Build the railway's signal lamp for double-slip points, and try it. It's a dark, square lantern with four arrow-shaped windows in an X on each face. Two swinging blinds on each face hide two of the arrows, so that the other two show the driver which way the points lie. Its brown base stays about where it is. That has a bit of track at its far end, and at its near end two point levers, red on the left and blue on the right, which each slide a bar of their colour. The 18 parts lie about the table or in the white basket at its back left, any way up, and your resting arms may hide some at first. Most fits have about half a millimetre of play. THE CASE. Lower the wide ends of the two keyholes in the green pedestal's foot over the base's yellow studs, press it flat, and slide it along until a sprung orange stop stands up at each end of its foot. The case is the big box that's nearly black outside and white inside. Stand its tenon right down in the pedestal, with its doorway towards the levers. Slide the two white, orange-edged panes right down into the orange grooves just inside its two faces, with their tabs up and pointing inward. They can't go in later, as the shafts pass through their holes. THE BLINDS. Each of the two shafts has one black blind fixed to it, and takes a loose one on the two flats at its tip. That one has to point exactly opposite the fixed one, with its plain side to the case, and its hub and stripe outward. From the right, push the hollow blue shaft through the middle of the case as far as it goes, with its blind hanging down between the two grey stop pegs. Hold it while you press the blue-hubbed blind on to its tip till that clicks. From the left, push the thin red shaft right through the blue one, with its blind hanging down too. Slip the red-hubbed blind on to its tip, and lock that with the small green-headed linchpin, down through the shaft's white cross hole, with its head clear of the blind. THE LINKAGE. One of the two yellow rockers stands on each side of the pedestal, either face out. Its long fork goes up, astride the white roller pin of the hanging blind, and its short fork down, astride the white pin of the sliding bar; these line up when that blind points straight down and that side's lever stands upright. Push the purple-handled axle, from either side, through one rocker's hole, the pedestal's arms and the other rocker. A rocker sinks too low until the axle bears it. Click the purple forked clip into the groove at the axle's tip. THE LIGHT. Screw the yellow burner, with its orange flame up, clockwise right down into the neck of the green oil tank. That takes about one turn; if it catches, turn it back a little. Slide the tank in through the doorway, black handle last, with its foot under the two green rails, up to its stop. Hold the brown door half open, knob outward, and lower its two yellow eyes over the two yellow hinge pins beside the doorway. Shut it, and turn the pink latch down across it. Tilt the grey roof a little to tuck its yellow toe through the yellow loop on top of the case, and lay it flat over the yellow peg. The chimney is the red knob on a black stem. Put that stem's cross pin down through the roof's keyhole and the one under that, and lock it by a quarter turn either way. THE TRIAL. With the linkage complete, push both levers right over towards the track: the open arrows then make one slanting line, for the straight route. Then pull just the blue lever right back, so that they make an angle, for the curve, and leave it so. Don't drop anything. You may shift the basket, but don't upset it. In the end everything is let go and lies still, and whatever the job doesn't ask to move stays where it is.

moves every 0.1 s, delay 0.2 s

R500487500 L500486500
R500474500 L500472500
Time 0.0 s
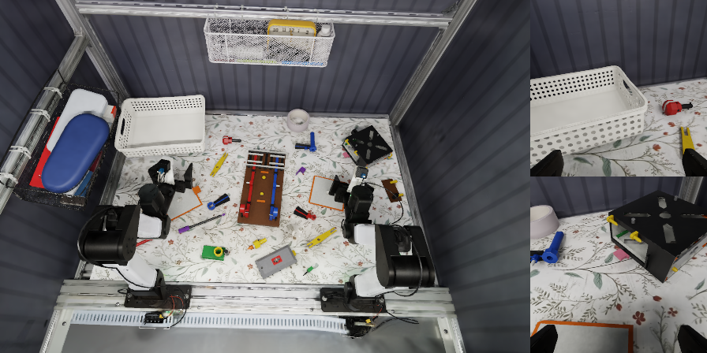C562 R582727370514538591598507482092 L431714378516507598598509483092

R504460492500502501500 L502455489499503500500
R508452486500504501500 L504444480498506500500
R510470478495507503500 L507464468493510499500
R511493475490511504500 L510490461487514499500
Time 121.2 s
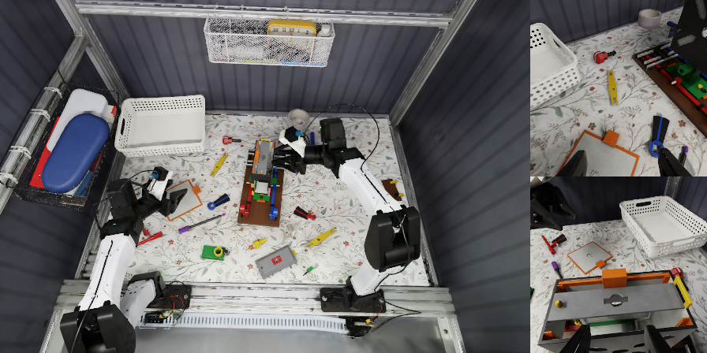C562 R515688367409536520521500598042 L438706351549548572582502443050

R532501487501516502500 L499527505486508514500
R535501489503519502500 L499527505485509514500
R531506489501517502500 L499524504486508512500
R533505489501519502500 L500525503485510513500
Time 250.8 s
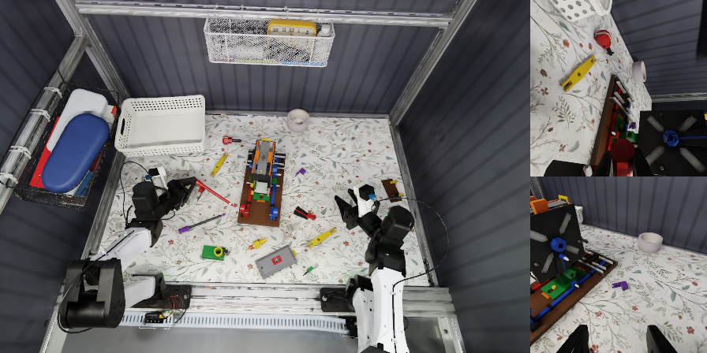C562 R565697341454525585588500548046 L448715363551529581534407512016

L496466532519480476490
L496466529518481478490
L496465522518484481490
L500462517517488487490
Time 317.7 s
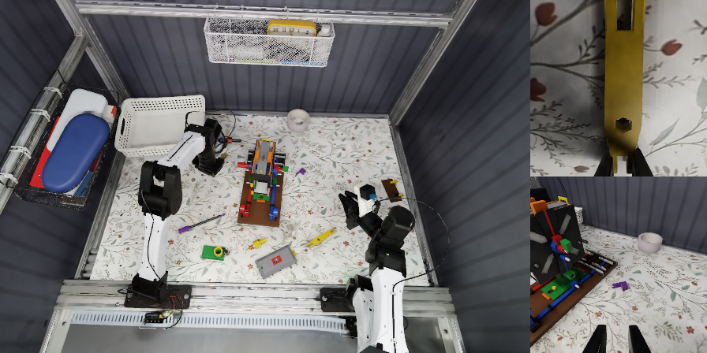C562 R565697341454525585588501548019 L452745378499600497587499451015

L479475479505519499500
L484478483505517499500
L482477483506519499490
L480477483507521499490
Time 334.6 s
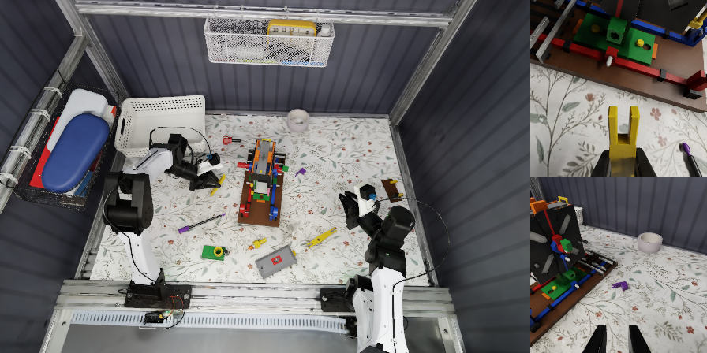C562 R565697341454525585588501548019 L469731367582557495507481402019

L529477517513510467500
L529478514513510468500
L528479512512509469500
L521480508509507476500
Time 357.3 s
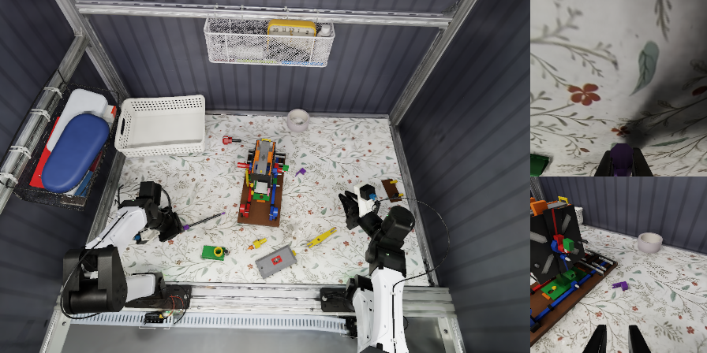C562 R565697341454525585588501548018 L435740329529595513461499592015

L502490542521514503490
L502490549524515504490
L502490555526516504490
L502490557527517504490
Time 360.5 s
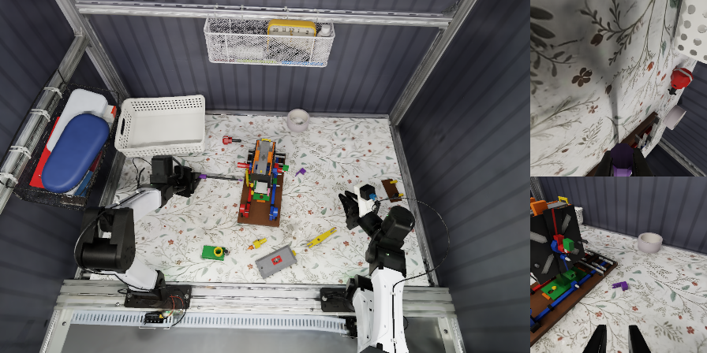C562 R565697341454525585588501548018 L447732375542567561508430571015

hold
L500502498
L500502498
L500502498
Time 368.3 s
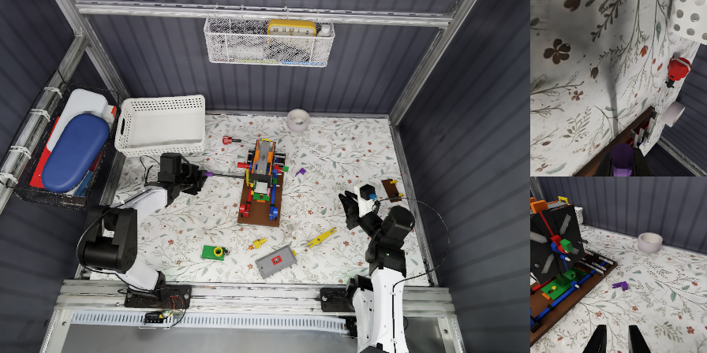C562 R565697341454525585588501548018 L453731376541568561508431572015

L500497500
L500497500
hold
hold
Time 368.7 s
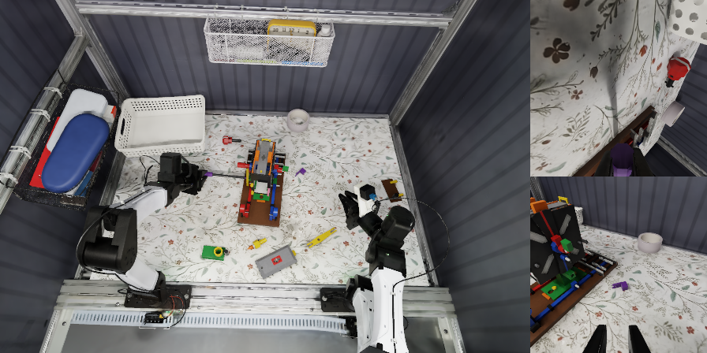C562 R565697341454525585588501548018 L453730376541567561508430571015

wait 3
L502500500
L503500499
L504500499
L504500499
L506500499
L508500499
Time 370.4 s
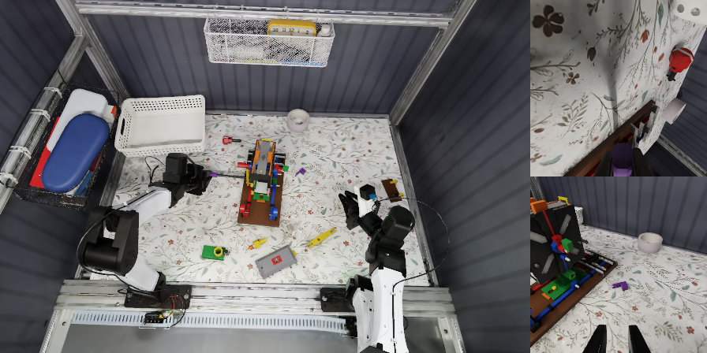C562 R565697341454525585588501548018 L458730375541567561508431572015

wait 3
L503500501
L506500501
L506501500
L507501500
L507502500
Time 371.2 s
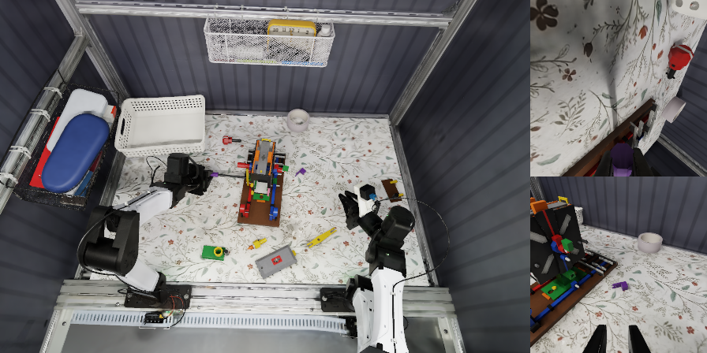C562 R565697341454525585588501548018 L459730375541567562508430571015

L507502500
L508502500
L508502500
L508502500
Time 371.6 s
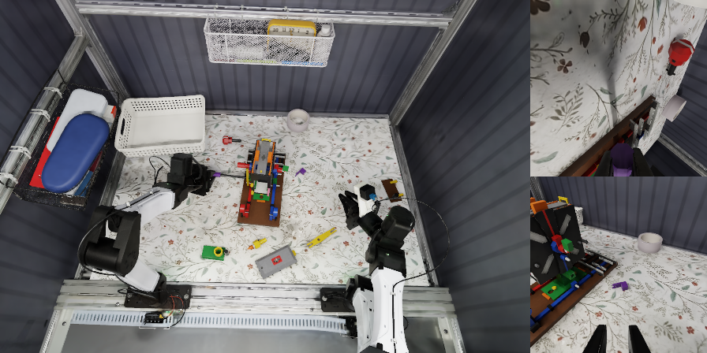C562 R565697341454525585588501548018 L461730375541567562509430570015

L508502500
L509502500
L508502500
L510502500
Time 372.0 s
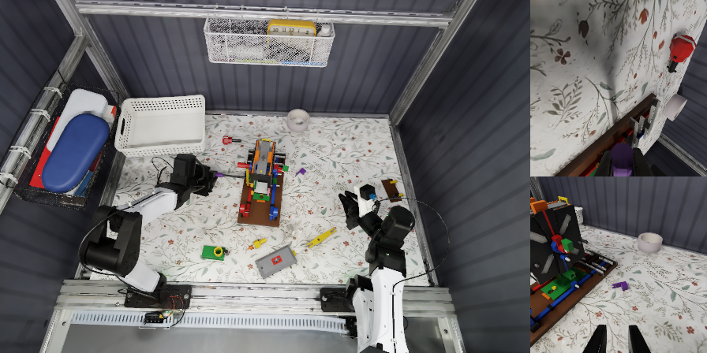C562 R565697341454525585588501548018 L463730374541567562508430571015

L511502500
L511502501
L511502501
L512502501
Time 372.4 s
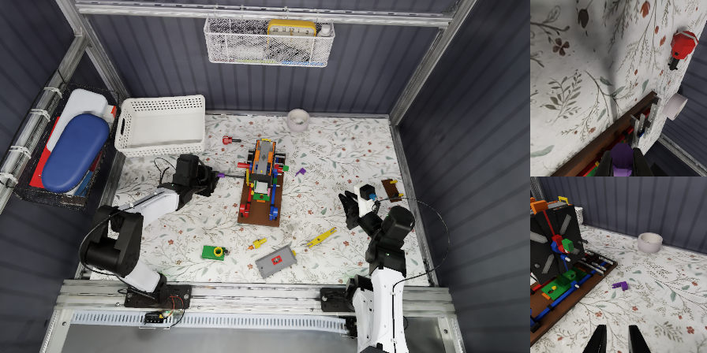C562 R565697341454525585588501548018 L465729374540567562508430571015

L512503501
L513503501
L513503501
L512503501
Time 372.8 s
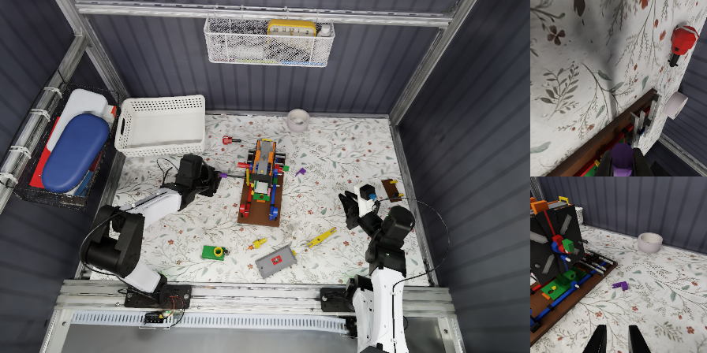C562 R565697341454525585588501548018 L467729374540567563508430570015

L513503501
L514503501
L514503501
L500500500500500500490
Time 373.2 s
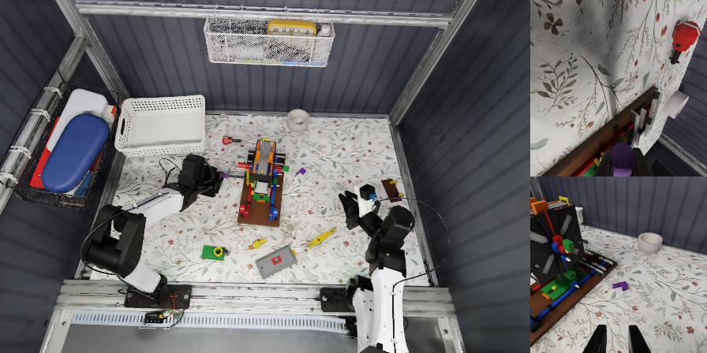C562 R565697341454525585588501548018 L468729373539567563508430571015

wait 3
L504500500
L507501499
L508500500
L511500500
L500500500
L500500500500500500490
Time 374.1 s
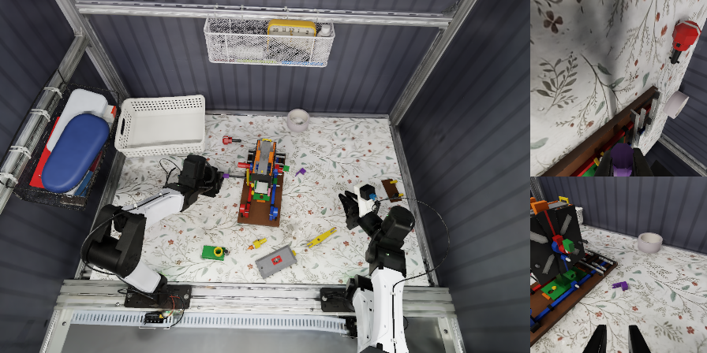C562 R565697341454525585588501548018 L469729373539567563508430570015

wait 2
L499501501
L498501502
L498502503500501499490
L498503503
L502502502499502498490
L504502501499503498490
L506502501502503498490
L507503500505503498490
L506502501506503497490
L504502503507502497490
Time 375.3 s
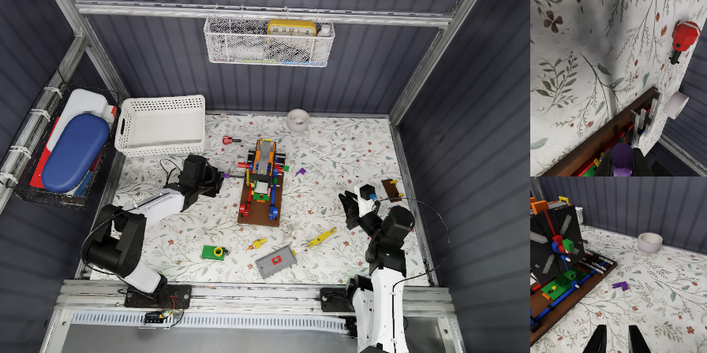C562 R565697341454525585588501548018 L469729374539567563508429570015

L503500503504502498490
L502499504
L502499502498502499490
L502499501496502499490
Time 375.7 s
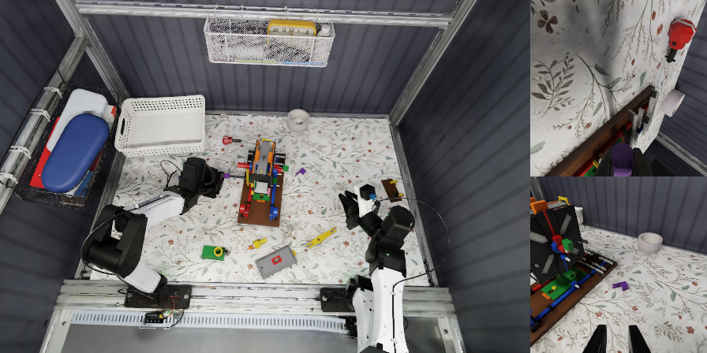C562 R565697341454525585588501548018 L469729374540564565508427568015

L502500500493502499490
L503501499491502499490
L504503500492502499490
L504505500492502498490
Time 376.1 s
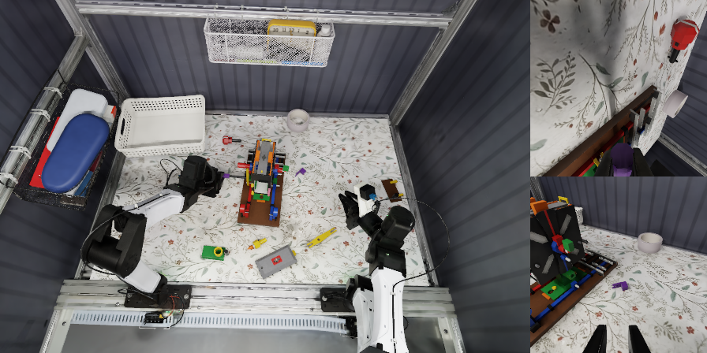C562 R565697341454525585588501548018 L469729374539568562509430571015

L504505502495502498490
L504504503497502497490
L505503502500502497490
L506502500502502498490
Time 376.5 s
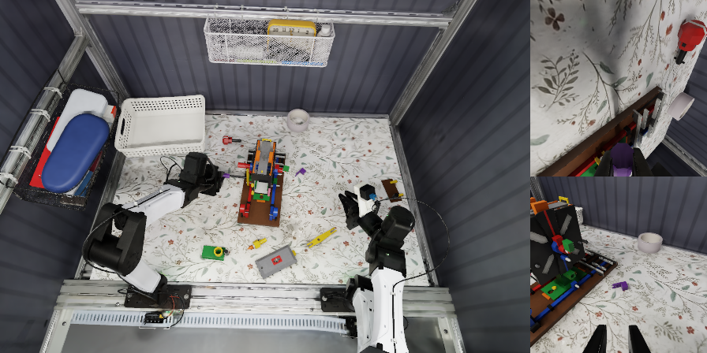C562 R565697341454525585588501548018 L469729374539571559509433574015

L507502500503502498490
L506501500505501497490
L505501500504501498490
L504501500504501498490
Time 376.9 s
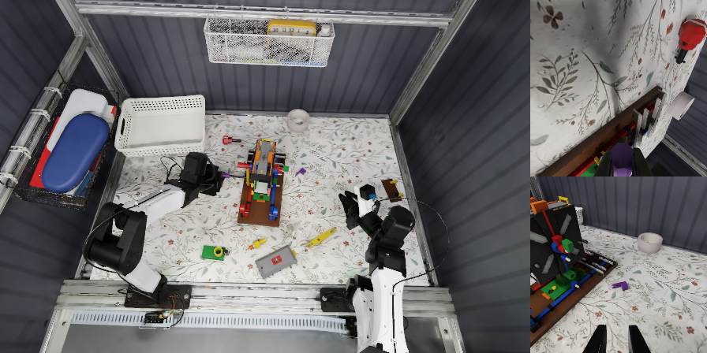C562 R565697341454525585588501548018 L469729374540569560509432573015

L504500500
L503500500
L502500500
L502500500
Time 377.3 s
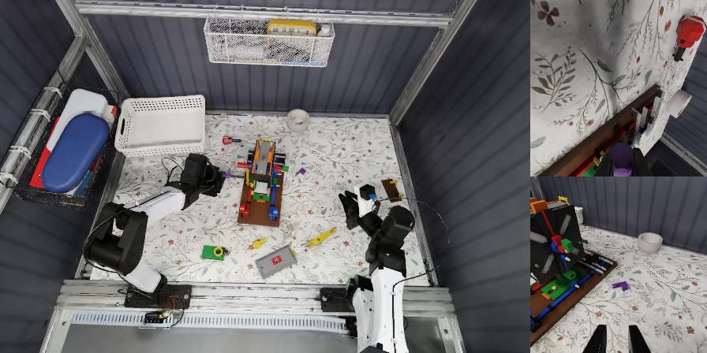C562 R565697341454525585588501548018 L470730374540568561509430571015

hold
hold
L504500499
L507500499
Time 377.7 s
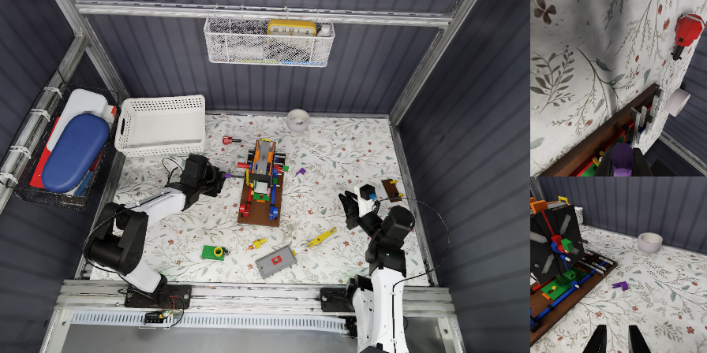C562 R565697341454525585588501548018 L470730374541567562509430570015

L508500499
L510500499
L511500499
L510501499
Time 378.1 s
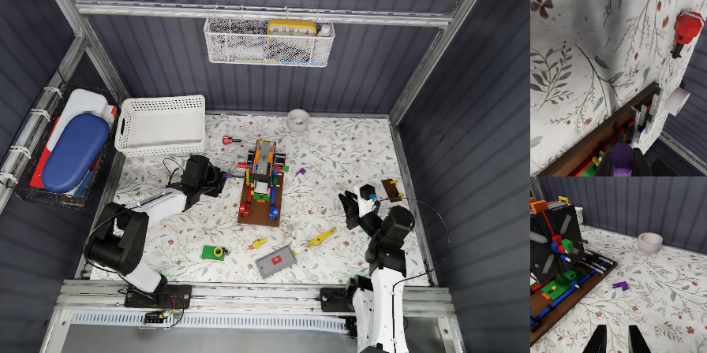C562 R565697341454525585588501548018 L472729374540567563509429570015

L511501500
L512501500
L512501500
L512501500
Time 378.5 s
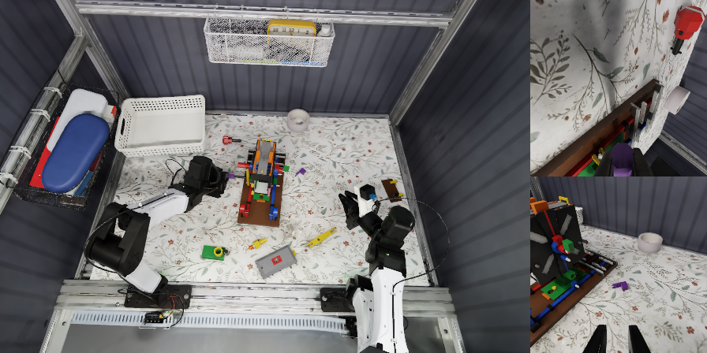C562 R565697341454525585588501548018 L474729373540566563508429569015

L513501500
L512500501
L513500501
L513500500
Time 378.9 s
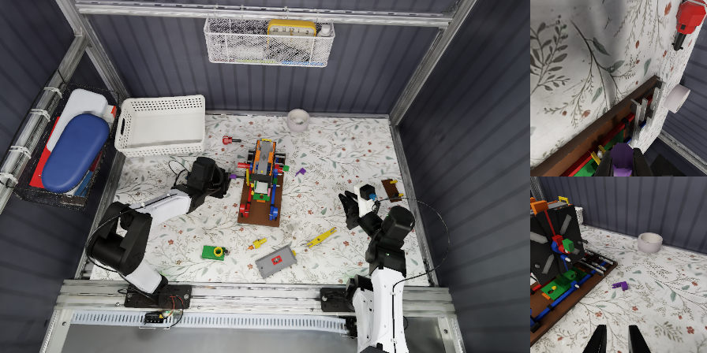C562 R565697341454525585588501548018 L476730373540566564508428569015

L512500500
L512500500
L514500500498501500490
L513500501
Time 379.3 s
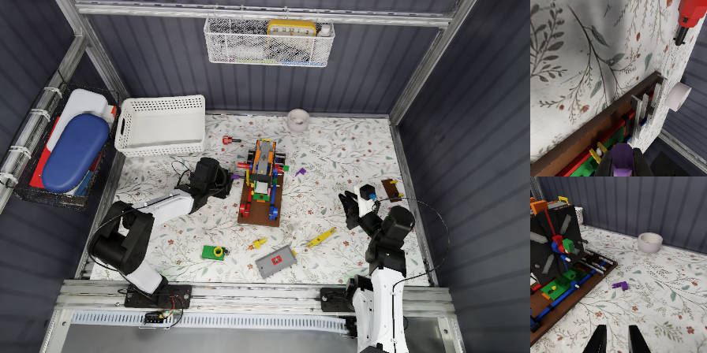C562 R565697341454525585588501548018 L478730373540566564508428569015

L513500500
L513500500
L511500500
L512500500
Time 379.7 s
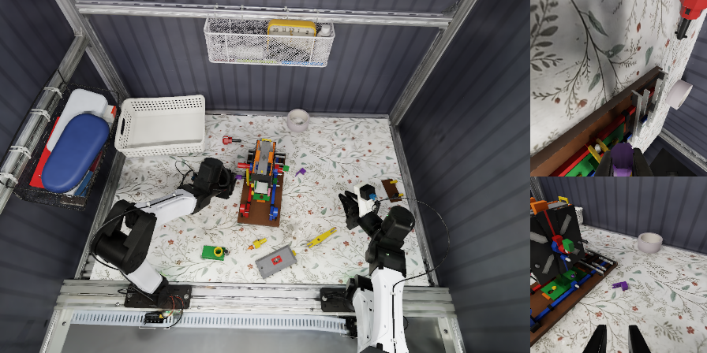C562 R565697341454525585588501548018 L481730372540566564508428569015

L513500500
L512500500
L513499500
L512498499498502498490
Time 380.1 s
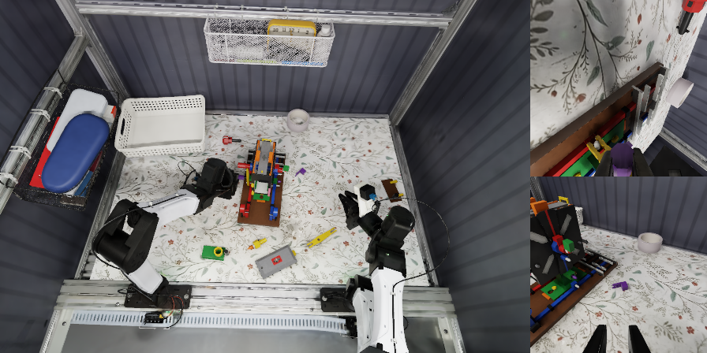C562 R565697341454525585588501548018 L483730372540566564508428569015

L513497499498503498490
L514496498499504497490
L517495498499505496490
L519494497499506496490
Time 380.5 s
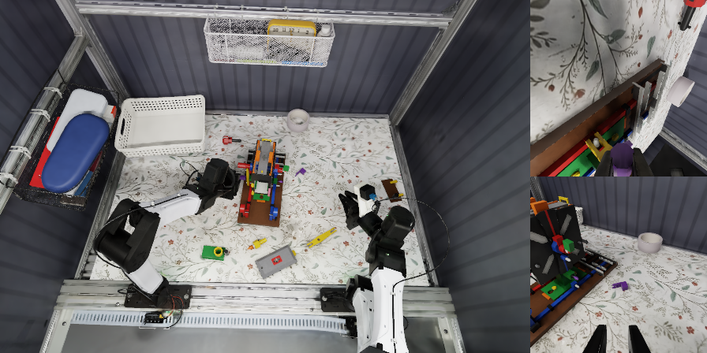C562 R565697341454525585588501548018 L484730372540566563508428569015

L519494497499506496490
L518493497499506496490
L518494497499506496490
L517494497499506496490
L518494497499506496490
L517494497499506496490
L516494497499506496490
L514494497499505496490
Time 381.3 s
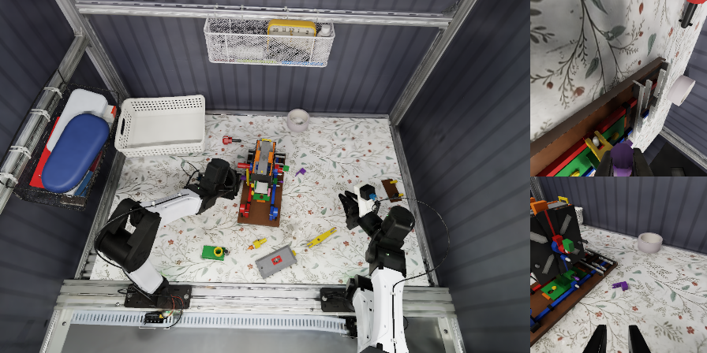C562 R565697341454525585588501548018 L485730372540566563508429570015

L514494497500505496490
L513494497500505496490
L513494498501505496490
L513494498501505496490
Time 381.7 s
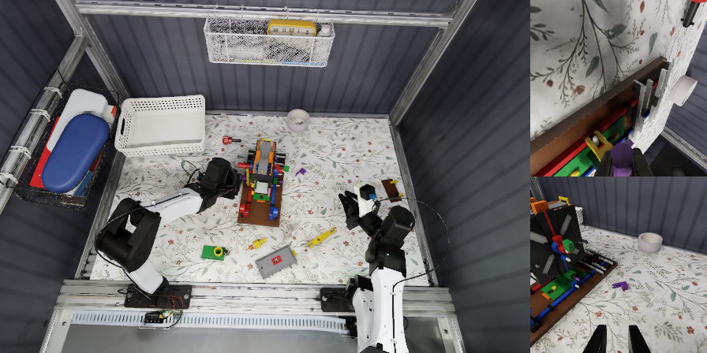C562 R565697341454525585588501548018 L485729372540567562509430570015

L510495498501504496490
L507496499501503497490
L505497500501502498490
L503499500501501499490
L500500501501500499490
L499500501
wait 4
R501504499494504501505
R501509498487508503505
R503512497481512504509
R506512498478515505506
R509514498476517505509
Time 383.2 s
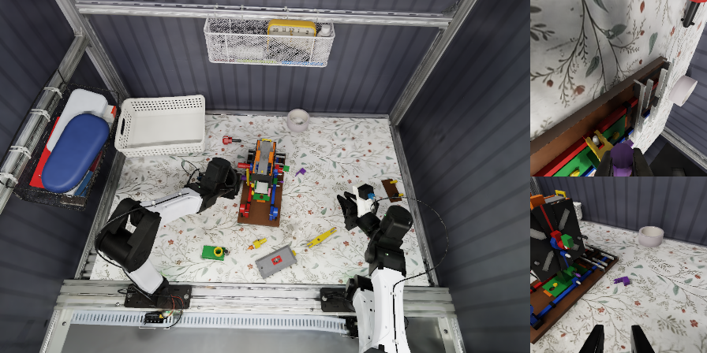C562 R564699341455531584589506545025 L485729372540567562509430570015

R510517497475518505506
R511519496474519505500
R511520495474519505500
R511519494474519505500
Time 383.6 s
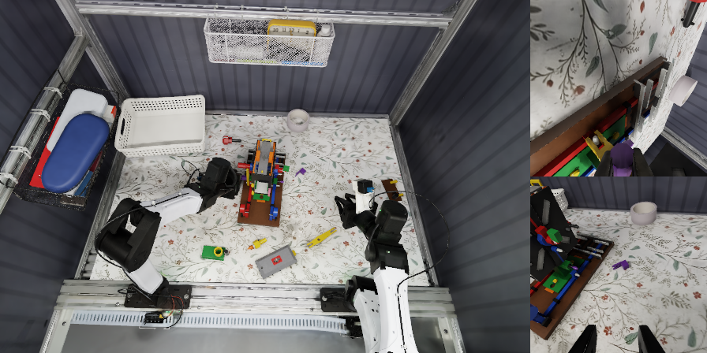C562 R565702340464546581593519530033 L485729372540567562509430570015

R511518494475519505500
R510517494475519505500
R509517493475519505500
R509517493475519505500
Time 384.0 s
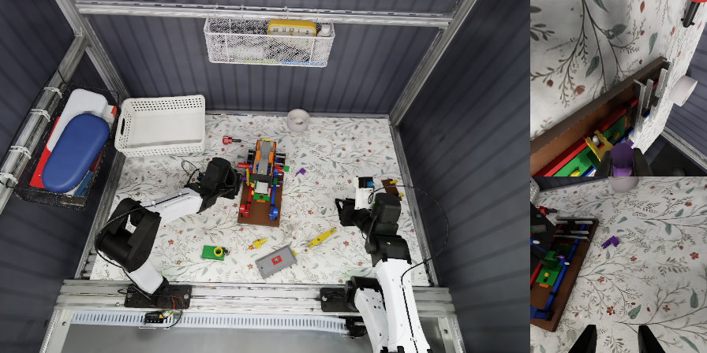C562 R566707339474565571595530507033 L485729372540567562509430570015

R509516492475519505500
R509516492475518504500
R508514491476518504500
R507514491476518504500
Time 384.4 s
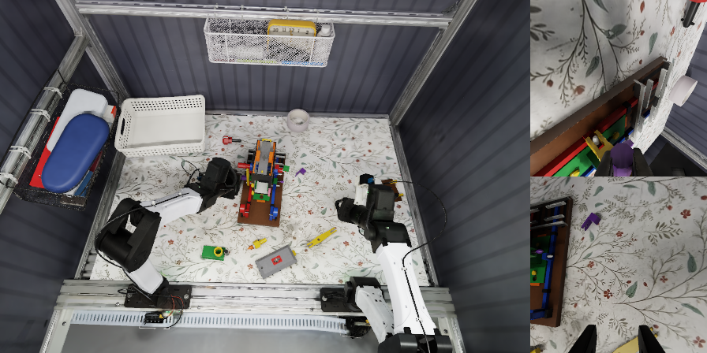C562 R568712338479580557592535485033 L485729372540567562509430570015

R508515490476518504500
R507515489476517504500
R507515489475517504500
R506514488475517504500
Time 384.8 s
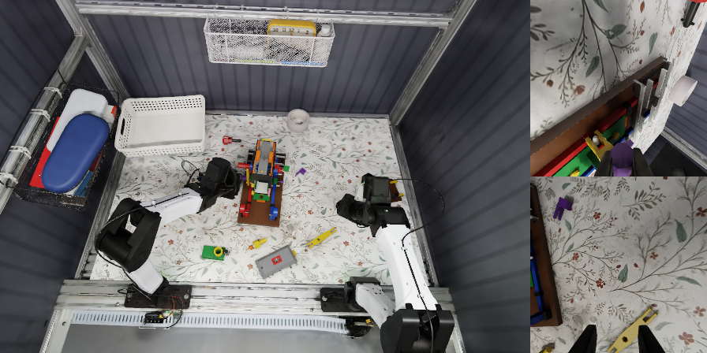C562 R569716337482590541586534463033 L485729372540567562509430570015

R506514488475517504500
R506513487475517504500
R506513486474517504500
R505513486474517505500
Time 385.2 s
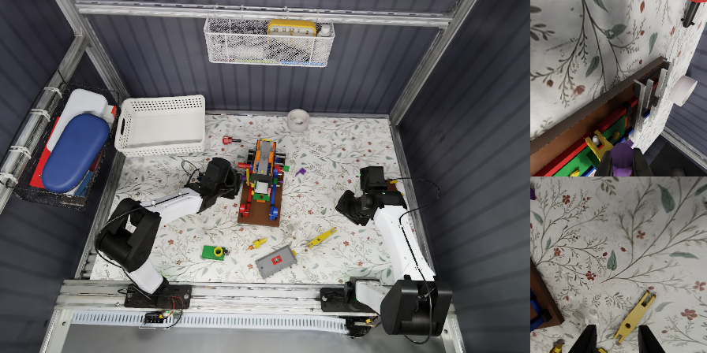C562 R569720336481595525579529446033 L485729372540567562509430570015

R504513485474517505500
R503512485474517505500
R501511484473516506500
R501510484473516506500
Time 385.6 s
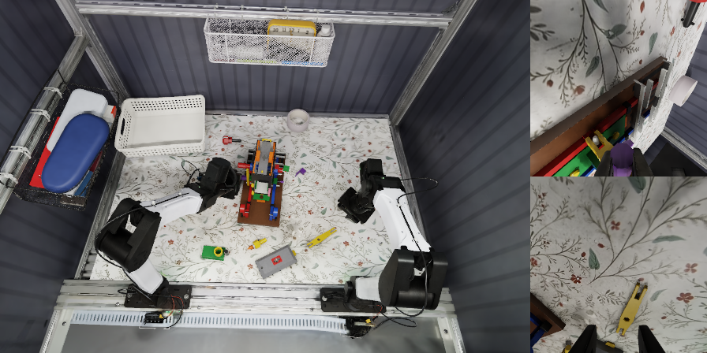C562 R571725335479598505567518428033 L485729372540567562509430570015

R500510483473516506500
R498510482478512505500
R497509483484508504500
R496507483489505503500
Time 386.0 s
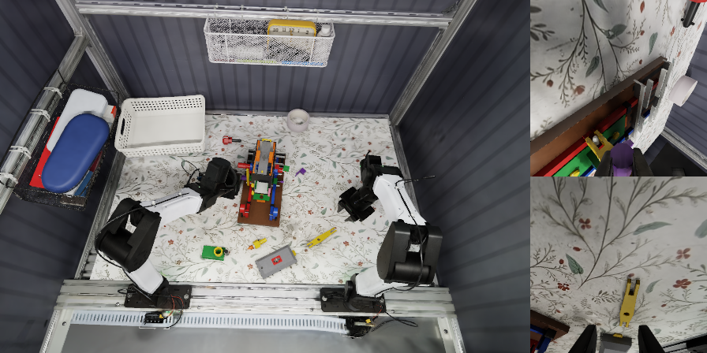C562 R572729335474596490557507418033 L485729372540567562509430570015

R497507484491503502500
R497510484491503501500
R497512485491502501500
R497512486492502501500
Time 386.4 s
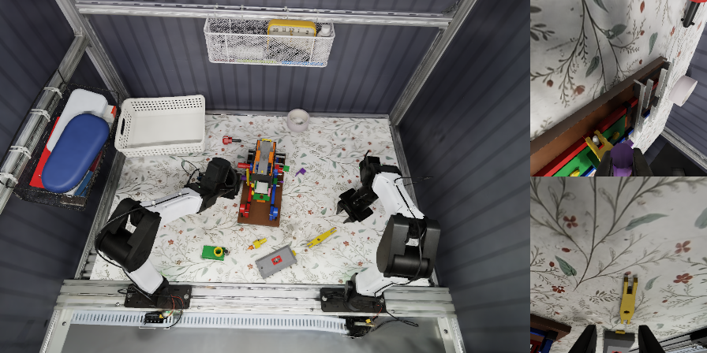C562 R571730333472595488554505416033 L485729372540567562509430570015

R498510487492502501500
R499507487493502501500
R499505488493501501500
R499505487493501501500
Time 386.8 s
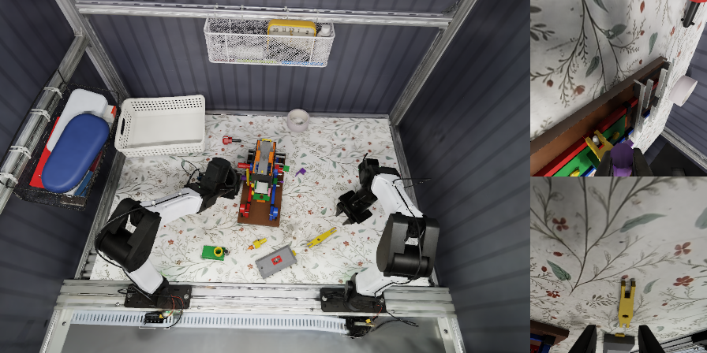C562 R571732333472595487553504416033 L485729372540567562509430570015

R499505487492501501500
R499505487492501501500
R499504488493501501500
R499501489494501501500
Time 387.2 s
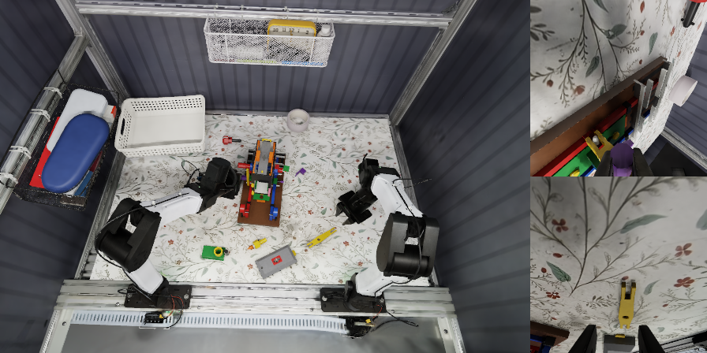C562 R571732333472595486553503415033 L485729372540567562509430570015

R499499492496500501500
R499499495
R499500498
hold
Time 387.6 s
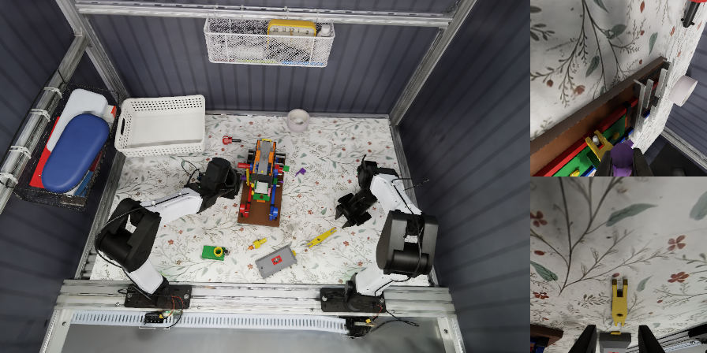C562 R570733330471594481553500415033 L485729372540567562509430570015

hold
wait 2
R498510500
R497519499501500499500
R497520499
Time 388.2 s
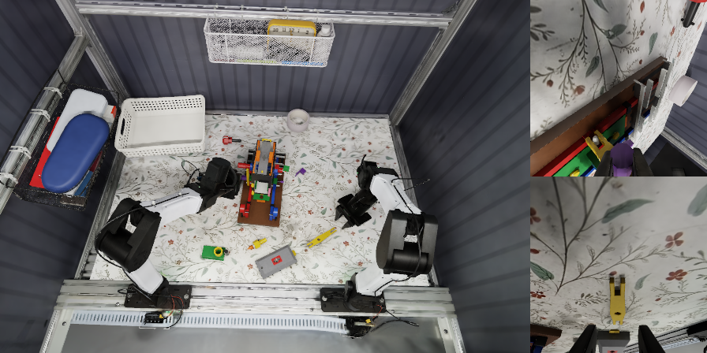C562 R570734329471593480553499415033 L485729372540567562509430570015

R497519503503501499500
R496516507505500499500
R495516506504500499500
R496512506504500500500
